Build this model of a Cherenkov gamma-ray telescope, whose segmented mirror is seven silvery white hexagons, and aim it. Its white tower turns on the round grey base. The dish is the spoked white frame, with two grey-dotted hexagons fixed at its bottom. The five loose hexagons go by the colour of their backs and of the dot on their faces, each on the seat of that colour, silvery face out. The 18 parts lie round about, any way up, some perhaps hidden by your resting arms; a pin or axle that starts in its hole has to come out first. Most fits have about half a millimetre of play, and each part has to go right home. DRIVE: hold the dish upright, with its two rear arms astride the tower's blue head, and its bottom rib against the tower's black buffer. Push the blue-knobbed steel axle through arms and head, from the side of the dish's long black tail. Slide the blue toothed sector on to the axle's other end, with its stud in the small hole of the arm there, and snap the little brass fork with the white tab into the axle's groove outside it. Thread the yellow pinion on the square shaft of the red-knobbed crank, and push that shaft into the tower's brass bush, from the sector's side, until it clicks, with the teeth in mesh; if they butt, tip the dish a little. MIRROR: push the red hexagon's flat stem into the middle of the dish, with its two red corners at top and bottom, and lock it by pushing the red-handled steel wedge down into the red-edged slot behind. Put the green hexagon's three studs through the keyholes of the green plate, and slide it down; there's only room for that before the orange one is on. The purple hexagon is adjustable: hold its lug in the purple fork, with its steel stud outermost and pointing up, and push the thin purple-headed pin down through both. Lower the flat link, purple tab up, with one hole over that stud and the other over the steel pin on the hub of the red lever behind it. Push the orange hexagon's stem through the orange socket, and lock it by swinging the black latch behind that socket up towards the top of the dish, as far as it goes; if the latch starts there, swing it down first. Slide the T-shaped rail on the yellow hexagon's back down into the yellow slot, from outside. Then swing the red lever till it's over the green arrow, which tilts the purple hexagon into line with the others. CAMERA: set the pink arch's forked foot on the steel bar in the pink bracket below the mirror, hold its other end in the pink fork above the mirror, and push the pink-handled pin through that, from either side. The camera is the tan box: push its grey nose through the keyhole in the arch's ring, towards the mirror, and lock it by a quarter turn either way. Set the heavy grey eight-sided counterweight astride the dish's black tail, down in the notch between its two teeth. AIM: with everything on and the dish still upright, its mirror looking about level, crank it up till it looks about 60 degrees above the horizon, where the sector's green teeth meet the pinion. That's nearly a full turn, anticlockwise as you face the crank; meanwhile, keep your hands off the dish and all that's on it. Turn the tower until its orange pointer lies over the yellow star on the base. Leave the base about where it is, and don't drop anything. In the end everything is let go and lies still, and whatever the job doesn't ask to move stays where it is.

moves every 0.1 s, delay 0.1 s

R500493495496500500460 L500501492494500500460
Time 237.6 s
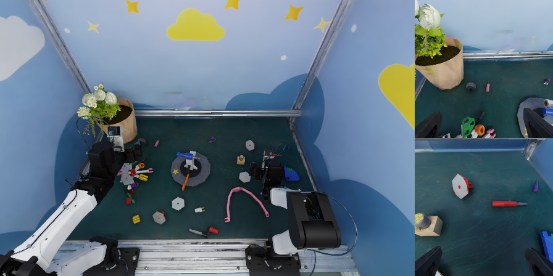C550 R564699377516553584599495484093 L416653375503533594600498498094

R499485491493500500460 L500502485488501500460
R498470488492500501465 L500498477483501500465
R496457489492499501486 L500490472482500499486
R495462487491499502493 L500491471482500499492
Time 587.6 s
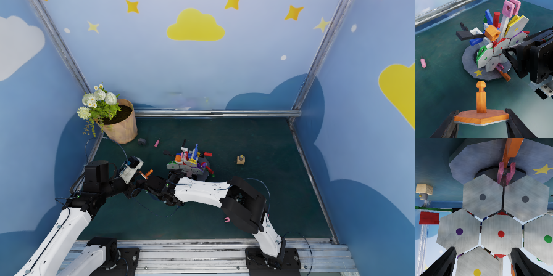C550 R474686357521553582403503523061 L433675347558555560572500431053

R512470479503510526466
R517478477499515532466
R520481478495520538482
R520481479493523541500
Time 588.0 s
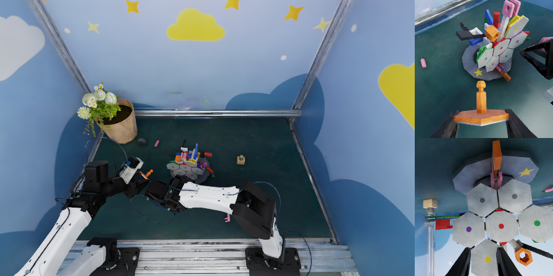C550 R475685350515562577408481533027 L433675347558555560572500431053

R520481483492526542500
R521482486491528541500
R522482491491530539500
R523482494490532539500
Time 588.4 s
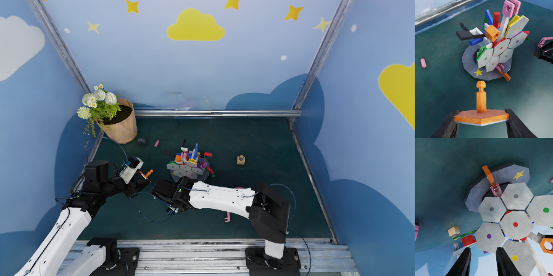C550 R478685344507574567427458554027 L433675347558555560572500431053

R522482497491532538500
R521482499490532538500
R519481502491533538500 L501498501495494501490
R516479505491533538500 L502496502490487503490
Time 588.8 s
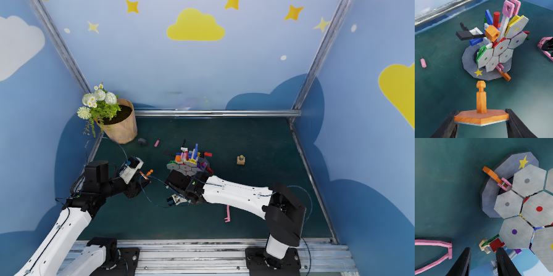C550 R486686343499586551469451581027 L433675347557555560573499431053

R515478508492533538500 L508496506486474504490
R515478510492533538500 L511498511484462506490
R515477513492533538500 L523506512489455505490
R514477516492533538500 L529509514496450505490
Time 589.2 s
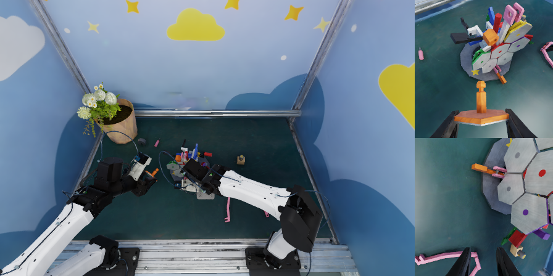C550 R491686344488590542507459591027 L441673347547564561581496442053

R513476520494532538500 L532510515506453501490
R514475523495531538500 L531503521516457497490
R513476525498529535500 L523496524520465493490
R512475526500526532500 L518493524520472492490
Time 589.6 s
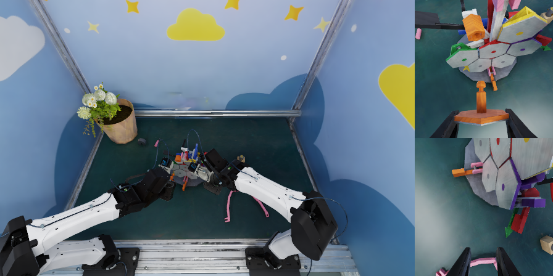C550 R498686349473589536548480586027 L458682346522570568595501469053

R509477525502522526500 L511488524517480492490
R508478525504518522500 L507487522514485494490
R505480523507514517500 L503485523511490496490
R503482521508511513500 L501486524508493498490
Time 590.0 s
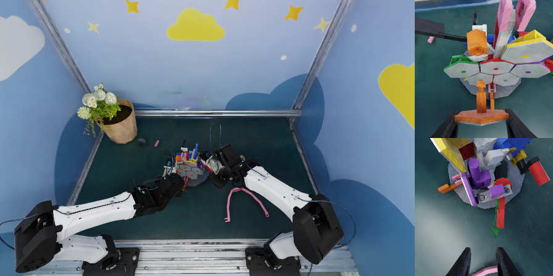C550 R502687355462584537568498574027 L462684351513560579599499485053

R499487518508507508500 L500488518506495499490
R497491517508505505500 L498491513504496500490
R499492514508504503500 L498493507503497501490
R501490511507504502500 L498495506503497502490
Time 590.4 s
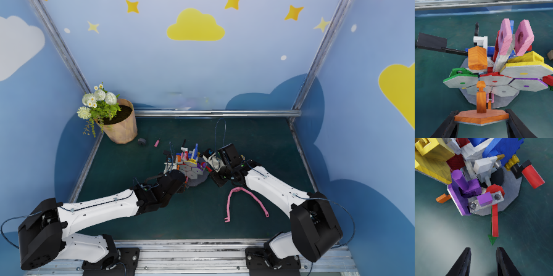C550 R501688358457582539571503570027 L463682355512557581599496487053

R503485510508504501500 L498495506503497502490
R503483510508504501500 L497496505503497502490
R503483510508504501500 L497496505503498502490
R503483510508504501500 L497497503502498502490
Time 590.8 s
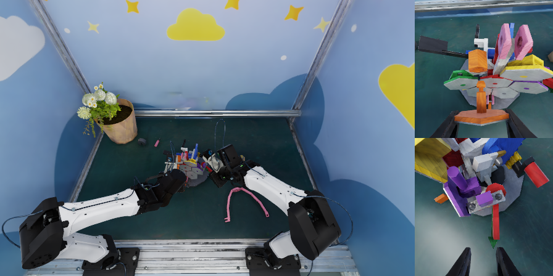C550 R501689358457582539571504570027 L463681355511557582599497488053

R503484509508504501500 L499498502
R503485507507503501500
R502489505505502501500
R502495502
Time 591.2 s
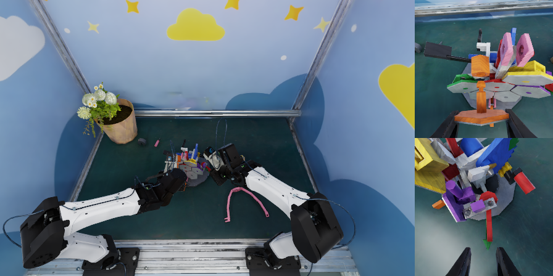C550 R501685360457578545573500568027 L463680356509555583600498490053

L500501499
R501502499
R500502499
R500502499
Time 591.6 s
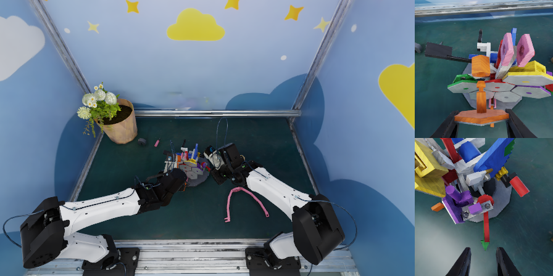C550 R502685361458578546574500568027 L463680356509555583600499490053

R500502499
R500502499
R500502499
hold
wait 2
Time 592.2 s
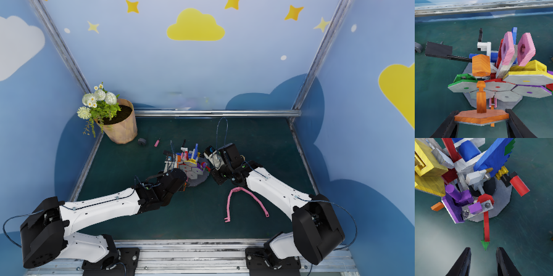C550 R502685360458578546574500568027 L462680356509555583600499490053

R499503502500499500500 L501500501
R498506505501498501500 L501498503500499501490
R495511509 L502498505
R493515510 L501499505
R492513509 L499500504
R493511507 L497500504
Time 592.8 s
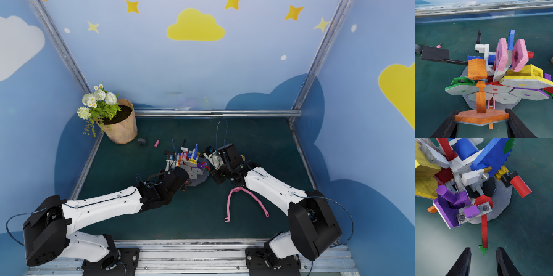C550 R501689362458578546574500568027 L464680357508555583600499490053

R492509507 L498499505
R492509506 L498499505
R493511504 L498500505
R494511504499498499500 L499500505
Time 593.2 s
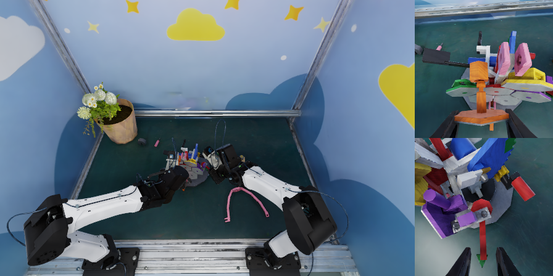C550 R500691364457577547574500568027 L463679358508555583600500491053

R495509503 L499500504
R495507502 L500499505
R495501502 L500499505
R495499502 L501499505
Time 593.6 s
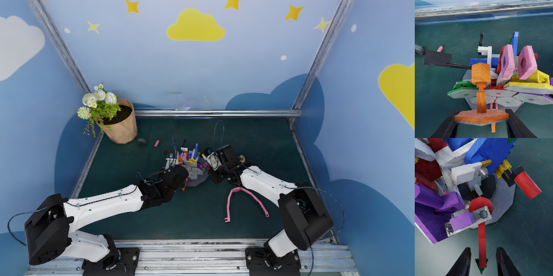C550 R500693364458579545574501568027 L463679359507555583600501492053

R496500502 L502499505
R496500502 L501500503
R496499502 L501500503
R496499502 L501500502
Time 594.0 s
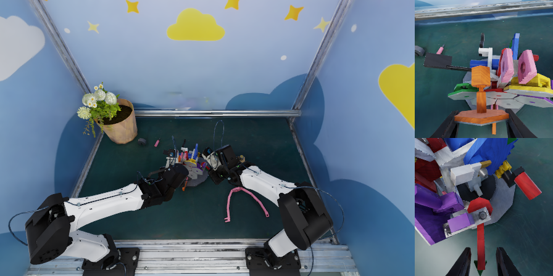C550 R499694365458579545574500568027 L463679360506555583600501492053

R496497502 L501500502
R497496502 L501500502
R498496502
R499497501
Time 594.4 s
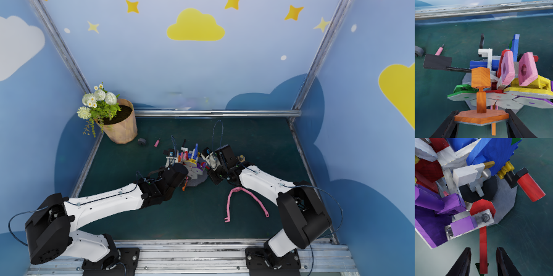C550 R499694365457579545573500569027 L463679361507555583600500491053

hold
hold
hold
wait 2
R501500500500501500473
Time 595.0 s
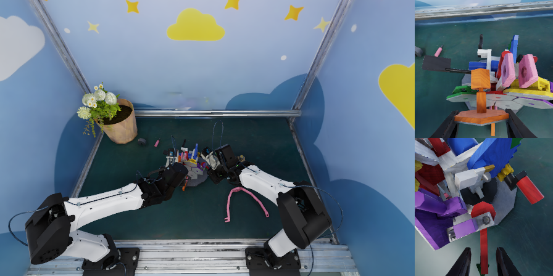C550 R498693365457578545573500569027 L463679361508555583600500491053

R500500499500501500473
R500500499500501500491
R500500499500501500494
R500500499500501500494
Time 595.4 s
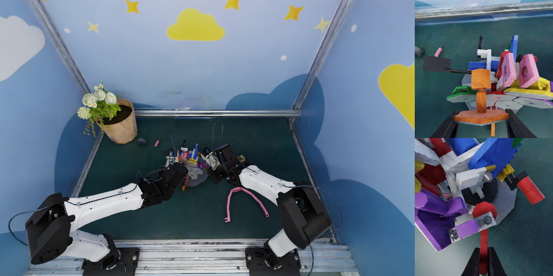C550 R498693365457578545572500569007 L463679361508555583600500491053

R500500499500501500494
hold
hold
hold
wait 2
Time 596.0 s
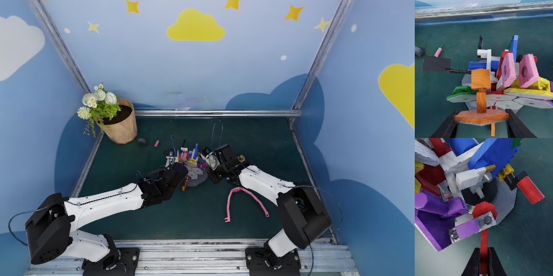C550 R498693365457578545573500568007 L463679361508555583600500491053

hold
R501500500500500500515
R501500500500500500515
R501500500500500500512
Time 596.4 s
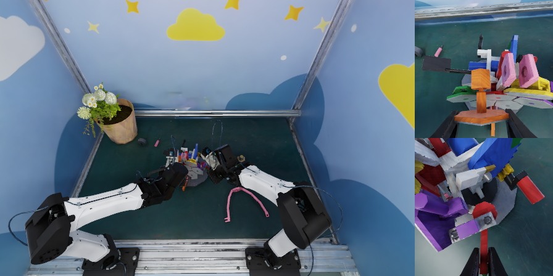C550 R498693365457578545573500568020 L463679361508555583600500491053

hold
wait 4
R504497496
R507493491499499499500
R514485483497499498500 L501500503
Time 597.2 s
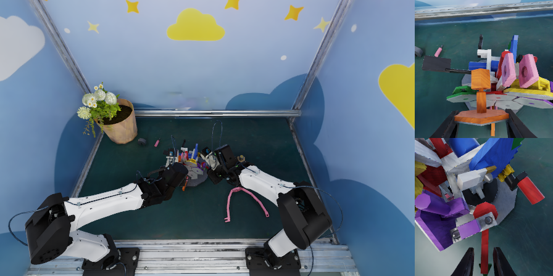C550 R498692364457578546573500568020 L463679361508555583600500491053

R520481476495499497500 L501499506
R527486475493501494513 L501498509
R531492476491503492513 L502497512500500499490
R546505470483507484507 L502497510
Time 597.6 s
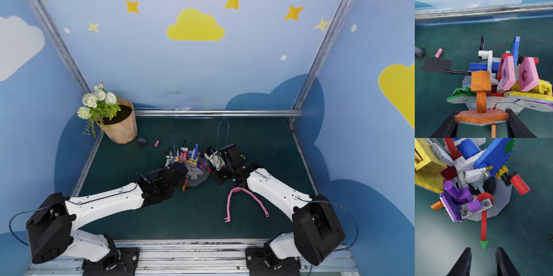C550 R503685359458578546573500568029 L463679362507555583600500492053

R560511464477511477500 L503498506
R572514462473513473500 L503498505
R579516459470514471500 L502498505
R581519459468513471500 L502499505
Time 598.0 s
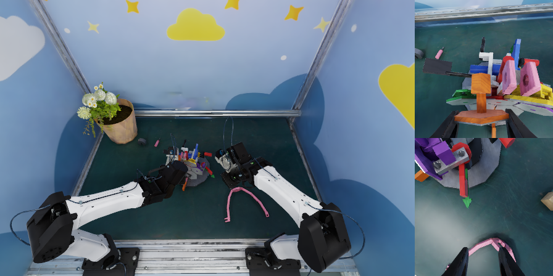C550 R519686352477591534581499559033 L463679363507555583600500492053

R580523459466512472500 L502499505
R571526462467509476500 L502499504
R564526464468507480500 L502499504
R550522469473504485500 L502499504
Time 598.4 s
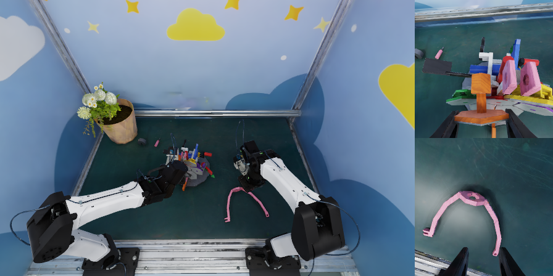C550 R541693344501600508588495547033 L463678363507555583600500491053

R540519472477503488500 L502499505
R527516478483501492500 L502499505
R520515481487500494500 L502499504
R514518480488499496500 L502499504
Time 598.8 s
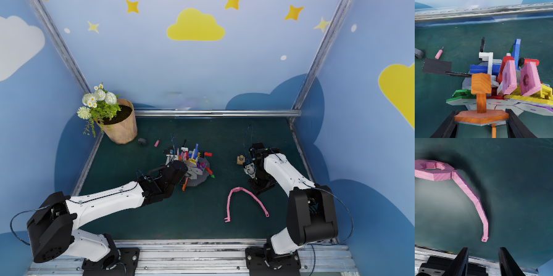C550 R551698340510599493591494542033 L463678363507555583600500491053

R511521481489498496500 L502499505
R508516484491498497500 L502499504
R506511487493499497500 L502499504
R505505490494499498500 L502499505
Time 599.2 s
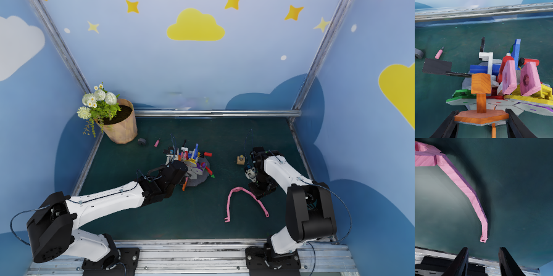C550 R553703338511599488590494543033 L463678363507555583600500491053

R505504489493499498500 L502499505
R505504488493499498500 L502499504
R505504488493499498500 L502499504
R505503488493499498500 L502499504
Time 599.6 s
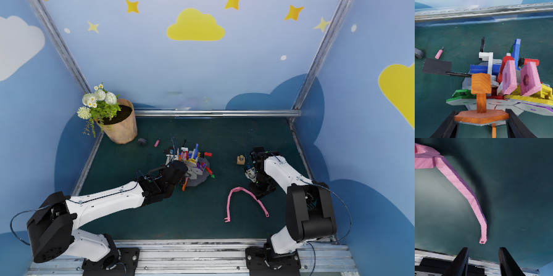C550 R554703338512599489590494543033 L463678363507555583600500491053

R504502490494500498500 L502499505
R502501492496500499500 L502499505
R501500495 L502499505
R500500498 L502499504
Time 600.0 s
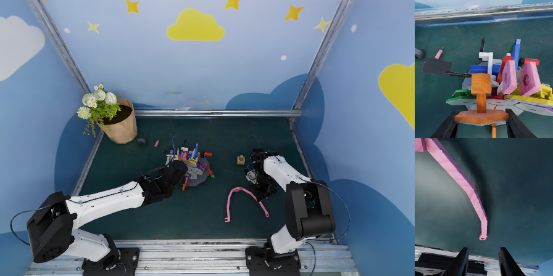C550 R555704335513598483590495544033 L463678363507555583600500491053

L502499504
L502499504
L502499505
R502511502 L501499502499502499490
R503522503503500500500 L500500499498504499490
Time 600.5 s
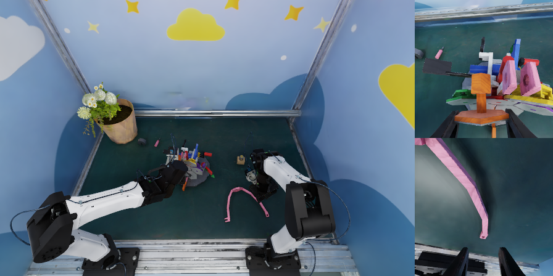C550 R555704335513598483590495544033 L463678363507555583600500491053

R503522503 L500500499498504499490
R502520505504499500500 L499499499499503499490
R502517509505499501500 L499500498
R501514508504499501500 L499500497
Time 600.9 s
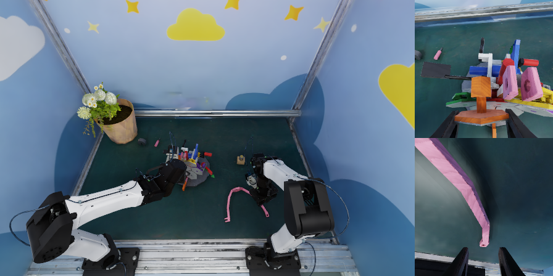C550 R556710333514597482590496543033 L463678364509555583599500490053

R501514505 L499500497
R500513505 L499501497
R500511504 L499501497
R501510503502500500500 L500501497
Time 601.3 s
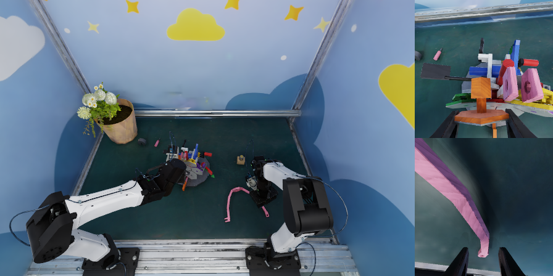C550 R556714332513597482590496544033 L463678364509555583599500489053

R501509504 L501501497
R501508503501500500500 L501501497
R500506503 L500500498
R500503504 L501499498
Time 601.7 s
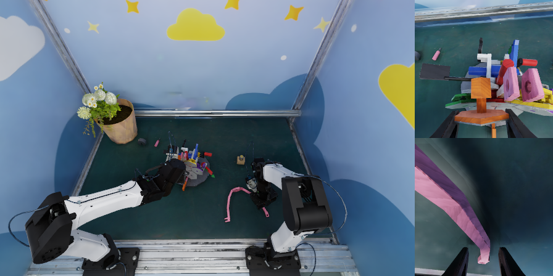C550 R557716332514597481590496544033 L463678364510555583599499489053

R500502504 L500499499
R500502504
R500502504 L499499500
R500501503
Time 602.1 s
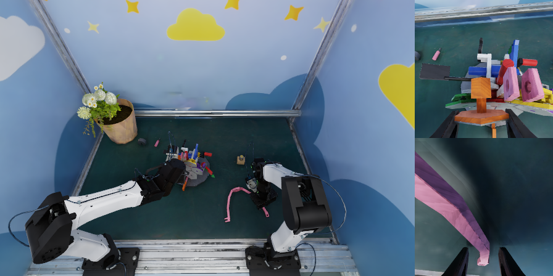C550 R557717332513597482590496544033 L463678364510555583599499488053

R500501502 L500499500
L500499501
L500499502
L501499503
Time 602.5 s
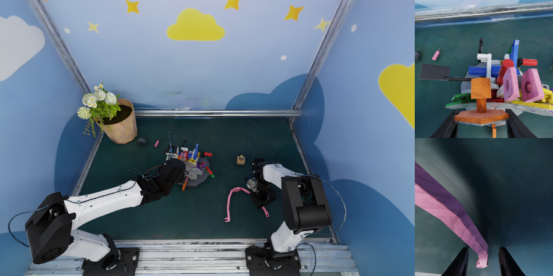C550 R557717333513598483590495544033 L463678364510556582599499488053

L501499502
L501499502
L501499502
L501499502
L501499502
L501499502
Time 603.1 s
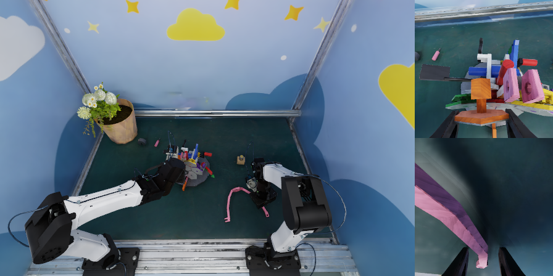C550 R557717333513598483590495544033 L463678364511556582599499488053

hold
hold
hold
hold
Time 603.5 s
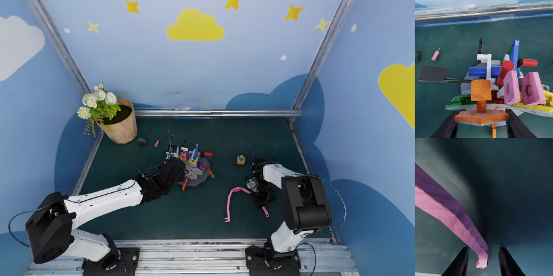C550 R557717333513598483590495544033 L463678364511556582599499488053

hold
R500500500500500500468 L500499500500499500514
R500500500500500500468 L500500500500500500508
R500500500500500500487 L500500500500500500507
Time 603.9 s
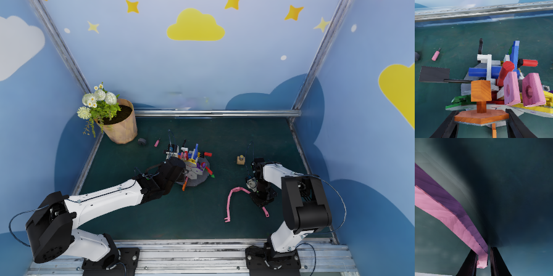C550 R557717333513598483590495544011 L463678365510556582599499488058

R500500500500500500493
R499500500500500500493 L500498500
R500500500500500500493 L500498500
L500498500
L500498500
L500498500
L499496497
L499495494
L498490488
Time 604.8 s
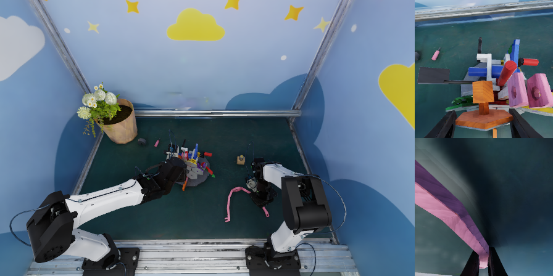C550 R557717333513598483590495544008 L463679364510557582599500488061

L496486484501498499500
R500497498 L495485481505495498500
R500493497499500500493 L493487481509490498500
R500484498 L492494486514485497460
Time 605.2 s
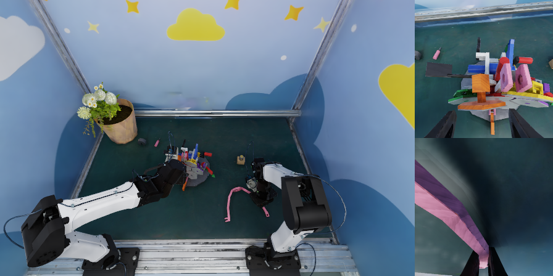C550 R557717333513598483590495544008 L464674360511554584599498488061

R499475500 L489503490517482496460
R499476501 L489510497519481495460
R499481504 L492512503521481494479
R499488502 L494510507517484494492
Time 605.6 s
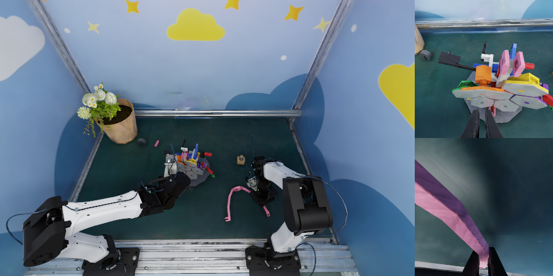C550 R557714332514597481590496544008 L463677357502543590600498499004

R499491502 L494505509514487494500
R499492504503500500493 L494499509511490494500
R499492505504500500493 L494500508509492496500
R499493505504500500493 L494503509506494498500
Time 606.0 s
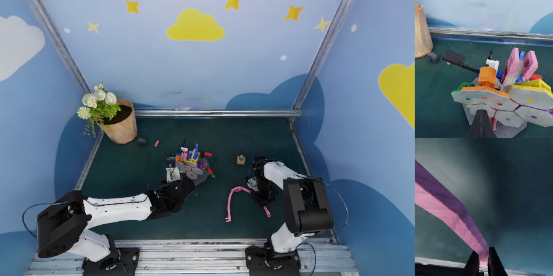C550 R557712331514597481590496544008 L463679360494532595599492509000

R499495504 L495504511504496500500
R500498503 L494503509502497501500
L494502508501498502500
L496502506
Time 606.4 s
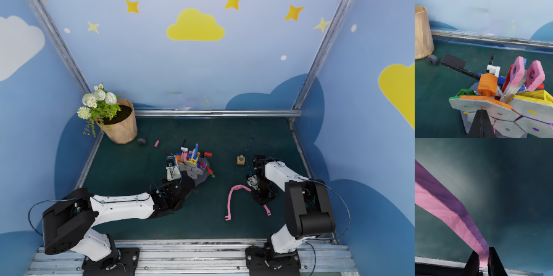C550 R557711332514598483590495544008 L463679362492529595599491511000

L498502507
L499502508
L500502508
L502500509
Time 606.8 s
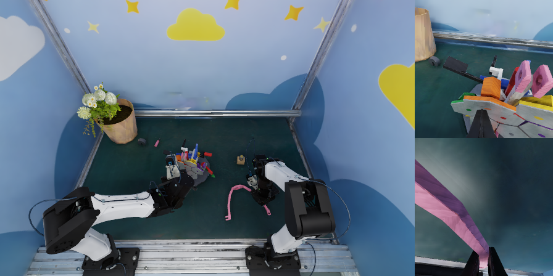C550 R557711332514598483590495544008 L462679364490529595599493512000

L503499509
L503499510
L503500507
L502501505
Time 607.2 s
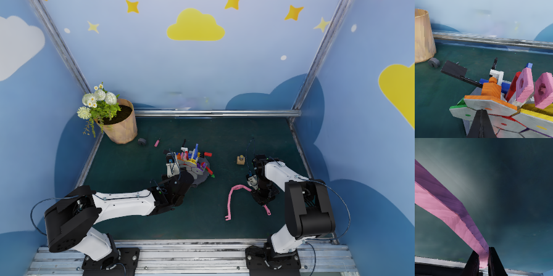C550 R557711332514598483590495544008 L462679366490529595599493512000

L503500504
L503500504
L503500503
L503500503
L503500503
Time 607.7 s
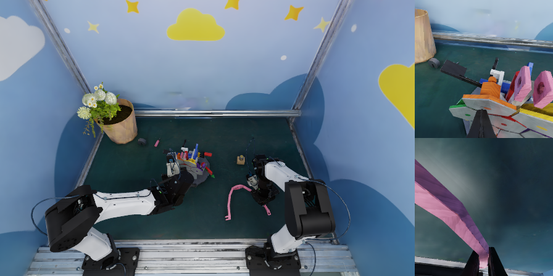C550 R557711332514598483590495544008 L462679366490529595599494512000

L502499503
L501498503
L501498502
hold
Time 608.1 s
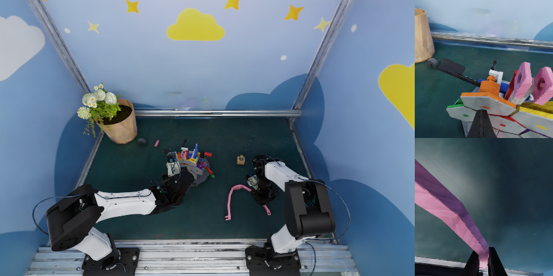C550 R557711332514598483590495544008 L463679367491529595599493512000

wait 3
L499501498
L499502496
L498502493
L498503490
L499501482
L498499475499499500500
L494498471499501496527
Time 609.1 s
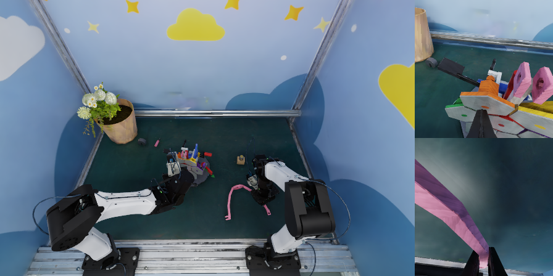C550 R557711333514598483590495544008 L463679366492529595599491511000

L488496471498502493527
L483498473496506485519
L485503475494511478500
L487505479493516471500
